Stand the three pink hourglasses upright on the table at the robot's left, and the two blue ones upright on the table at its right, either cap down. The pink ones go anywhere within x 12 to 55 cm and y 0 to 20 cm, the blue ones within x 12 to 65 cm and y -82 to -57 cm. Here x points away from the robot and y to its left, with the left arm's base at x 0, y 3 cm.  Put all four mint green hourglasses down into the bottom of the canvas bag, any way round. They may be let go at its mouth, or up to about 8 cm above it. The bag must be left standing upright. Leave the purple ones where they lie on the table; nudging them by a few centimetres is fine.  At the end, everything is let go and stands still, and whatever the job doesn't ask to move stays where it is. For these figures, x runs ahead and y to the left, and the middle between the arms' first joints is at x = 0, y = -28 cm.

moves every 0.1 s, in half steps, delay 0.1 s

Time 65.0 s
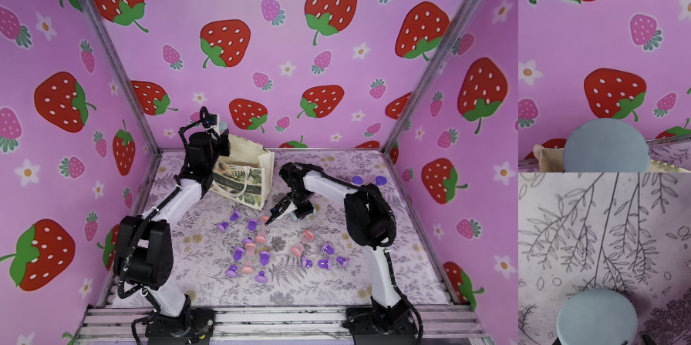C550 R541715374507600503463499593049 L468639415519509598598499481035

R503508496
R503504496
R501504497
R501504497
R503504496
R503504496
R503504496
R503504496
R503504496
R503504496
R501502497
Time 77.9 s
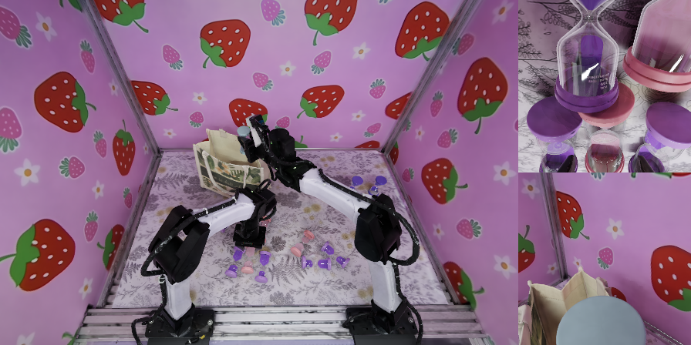C550 R487639406435511575576500565035 L493707333498598482600501490042

R500494500 L504526504
R500494500 L505522506
R502494499 L505520506
R502494499 L504518504
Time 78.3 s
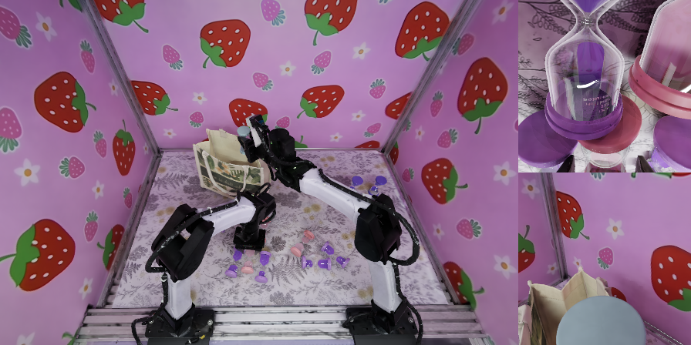C550 R487639406435511575576500565035 L492712332497598481600501490042

R500494500 L503518505
R500494500 L503518505
R500494500 L503520505
R500494500 L502522504
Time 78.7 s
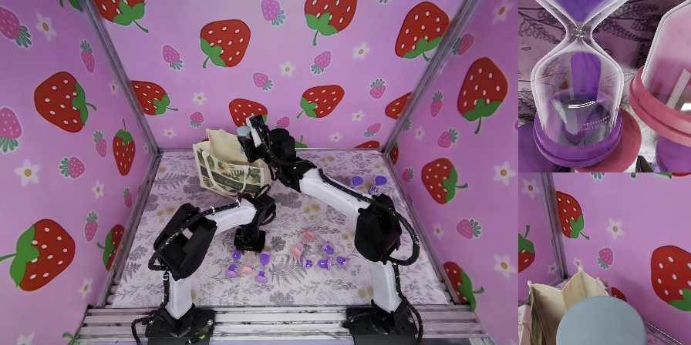C550 R487639406435511575576500565035 L493715333498598482600500490042

R502494499 L502520504
R502494499 L502518504
R500494500 L503510505
R500494500 L502504504
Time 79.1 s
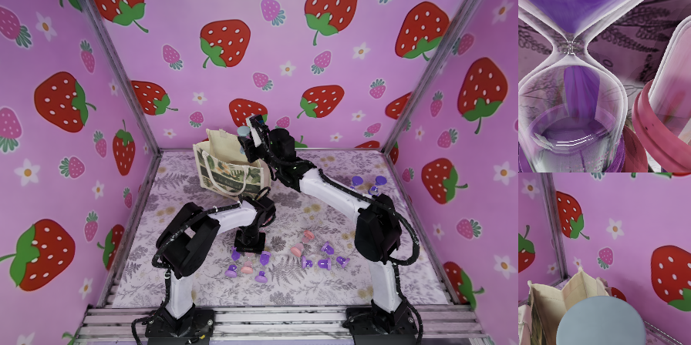C550 R487639406435511575576500565035 L493718332498598482600500490042

R500494500 L502496504
R502494499 L502490504
R502494499 L502490504
R500494500 L502490504
R500494500 L500490504
R502494499 L500490504
R502494499 L502490504
R500494500 L501490502
R500494500 L501490502
R500494500 L500490504
R500494500 L500490504
R500494500 L500490504
R500494500 L502490504
R502494499 L501490502
R500494500 L502490504
R500494500 L502490504
R500494500 L502490504
R500494500 L502490504
R500494500 L502490504
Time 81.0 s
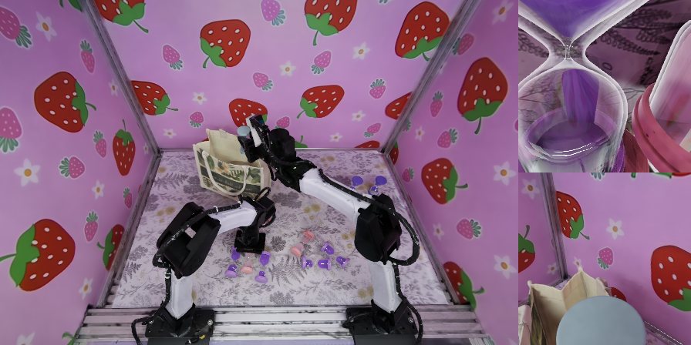C550 R487639406435511575576500565035 L493718333498598482600500490042

R500496500 L502492504
R500496500 L501494502
R502496499 L501496502
L501496502
